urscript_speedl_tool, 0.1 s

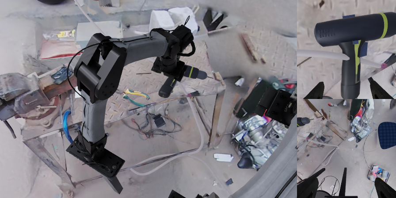R 330 473 246, 23 88 41, 85 2 -52, 92. L 86 688 544, 13 96 26, 89 1 -46, 76. Camera 771, 0 85 53, 100 0 0

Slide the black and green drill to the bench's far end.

speedl(in_tool([0.000, 0.000, 0.000, 0.00, 0.00, 0.00]), a=5) # right
rq_move(0) # right
speedl(in_tool([0.003, 0.004, 0.008, -0.01, -0.04, -0.02]), a=5) # left
rq_move(47) # left
